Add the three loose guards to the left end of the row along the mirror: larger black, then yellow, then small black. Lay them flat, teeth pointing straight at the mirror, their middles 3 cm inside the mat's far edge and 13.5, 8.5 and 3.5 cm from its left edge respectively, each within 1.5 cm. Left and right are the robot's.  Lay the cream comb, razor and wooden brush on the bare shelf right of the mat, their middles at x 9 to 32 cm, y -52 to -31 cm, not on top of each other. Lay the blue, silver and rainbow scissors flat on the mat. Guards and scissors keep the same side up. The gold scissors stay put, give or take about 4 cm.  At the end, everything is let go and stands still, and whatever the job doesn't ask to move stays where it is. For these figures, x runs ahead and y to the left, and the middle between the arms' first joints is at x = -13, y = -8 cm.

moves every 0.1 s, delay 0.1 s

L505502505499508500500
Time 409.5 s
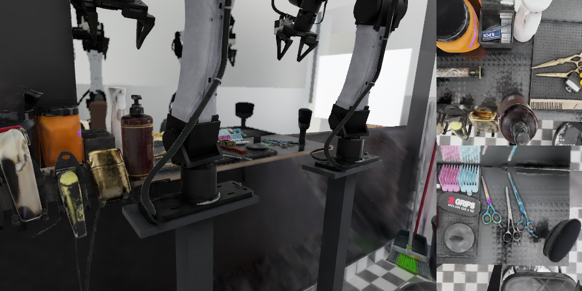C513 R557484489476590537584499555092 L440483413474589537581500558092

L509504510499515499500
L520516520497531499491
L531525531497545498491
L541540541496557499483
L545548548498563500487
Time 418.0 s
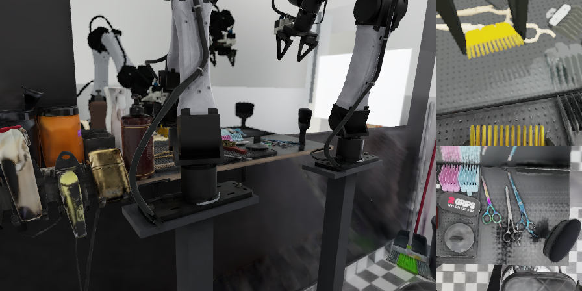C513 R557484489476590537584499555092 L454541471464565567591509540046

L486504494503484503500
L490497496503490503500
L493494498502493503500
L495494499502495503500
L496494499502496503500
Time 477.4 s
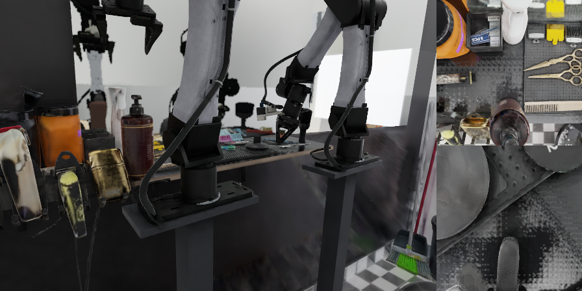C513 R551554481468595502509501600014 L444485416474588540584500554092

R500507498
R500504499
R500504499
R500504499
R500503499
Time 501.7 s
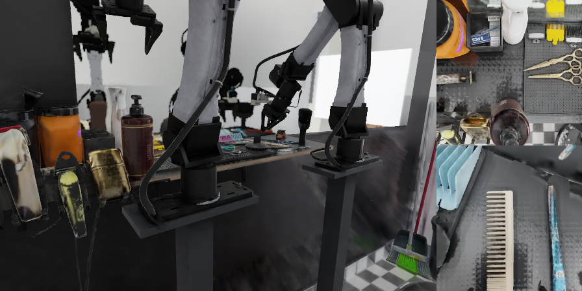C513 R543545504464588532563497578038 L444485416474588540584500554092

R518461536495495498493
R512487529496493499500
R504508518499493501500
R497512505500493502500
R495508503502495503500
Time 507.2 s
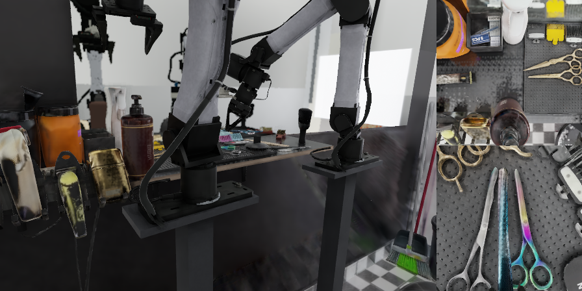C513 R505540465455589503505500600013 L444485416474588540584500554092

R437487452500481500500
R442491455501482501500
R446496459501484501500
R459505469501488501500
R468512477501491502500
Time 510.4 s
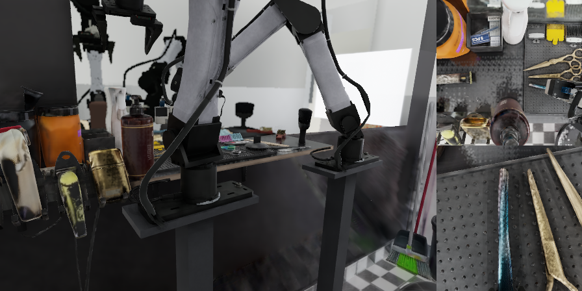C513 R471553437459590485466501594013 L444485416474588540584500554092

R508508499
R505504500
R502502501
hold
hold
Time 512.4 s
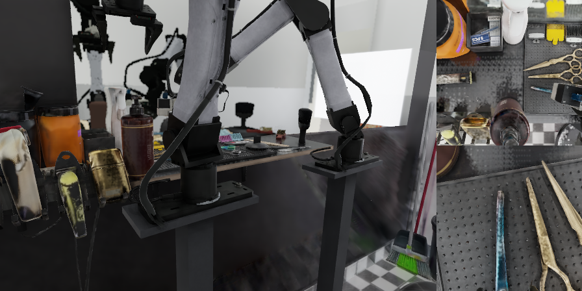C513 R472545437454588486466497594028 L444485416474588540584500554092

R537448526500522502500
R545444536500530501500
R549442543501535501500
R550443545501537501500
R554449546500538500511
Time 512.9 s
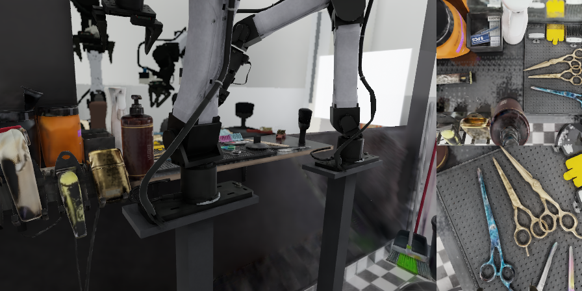C513 R488525446452588498491498600028 L444485416474588540584500554092

R556451547500540500511
R556451548501541502519
R555449549502542504514
R557450550502542505523
R559453550502542504517
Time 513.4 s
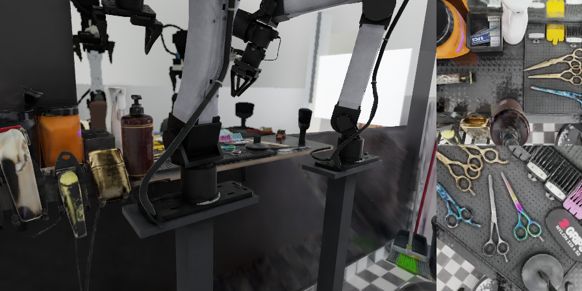C513 R513511462462591517539499592056 L444485416474588540584500554092

R555458545503539504520
R551461541503536504513
R543466533503530504514
R537469529504525503508
R527474520504518503506
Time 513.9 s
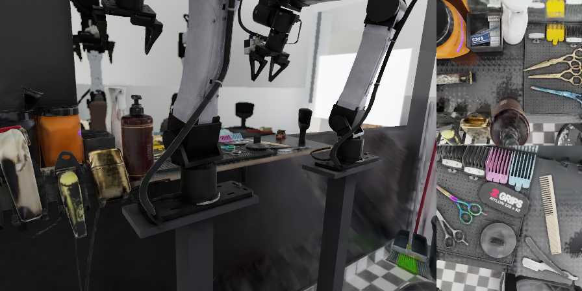C513 R534500477474592530575500566087 L444485416474588540584500554092

R520478516504514503500
R512483510504510502500
R508485507504507502500
R506487505504505502500
R505488505504504501500
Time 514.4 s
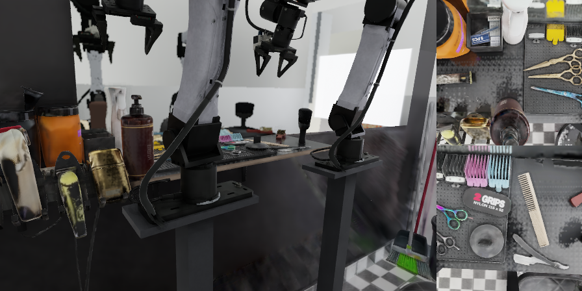C513 R539497480477592533582501557091 L444485416474588540584500554092

R505488504504504501500
R505488504504504502500
R504490504503504501500
R504492502502503501500
R502495501
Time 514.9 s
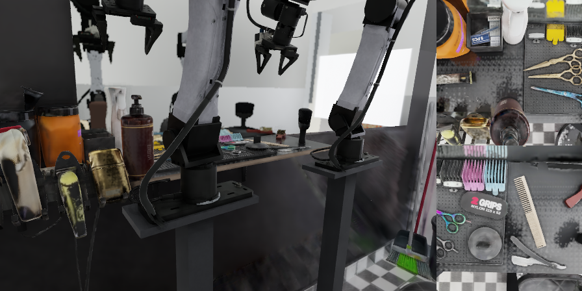C513 R540495481477591535584500554091 L444485416474588540584500554092

R501498500
hold
hold
hold
hold
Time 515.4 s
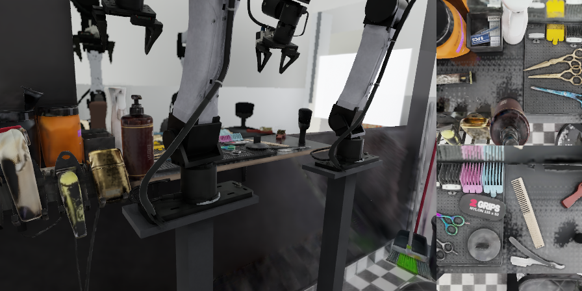C513 R540494482477590537585500553091 L444485416474588540584500554092

hold
hold
hold
hold
hold
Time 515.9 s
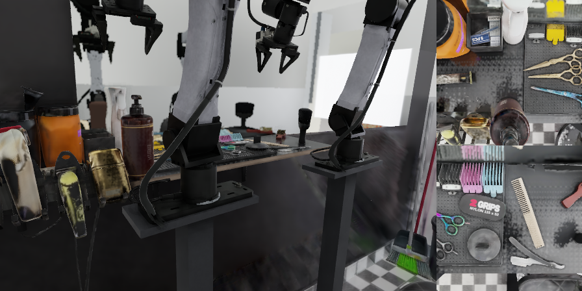C513 R540494482477590537585500553091 L444485416474588540584500554092

hold
hold
hold
hold
hold
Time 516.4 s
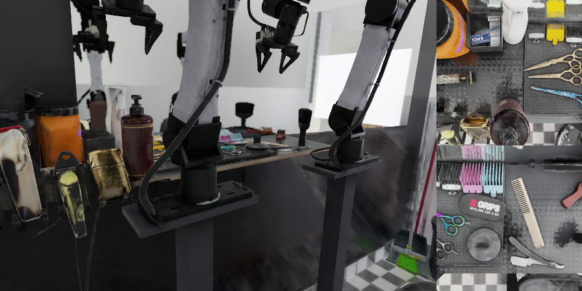C513 R540494482477590537585500553091 L444485416474588540584500554092

done
